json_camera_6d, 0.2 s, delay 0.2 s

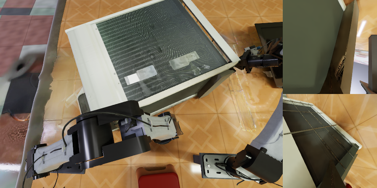R 479 -167 751, -59 -10 80, 57 65 50, 0. L -56 104 624, -61 -20 76, -36 93 -5, 0. Camera 887, -1 -36 -93
{"right": {"position": [0.479, -0.167, 0.751], "rotation": [0.575, -0.751, 0.326, 0.567, 0.652, 0.503], "gripper": 0.000}, "left": {"position": [-0.056, 0.104, 0.624], "rotation": [0.702, 0.302, 0.645, -0.360, 0.932, -0.045], "gripper": 0.000}}

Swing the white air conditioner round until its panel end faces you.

{"right": {"position": [0.455, -0.179, 0.738], "rotation": [0.535, -0.779, 0.327, 0.515, 0.607, 0.604], "gripper": 0.000}, "left": {"position": [-0.061, 0.105, 0.628], "rotation": [0.692, 0.303, 0.655, -0.358, 0.932, -0.053], "gripper": 0.000}}
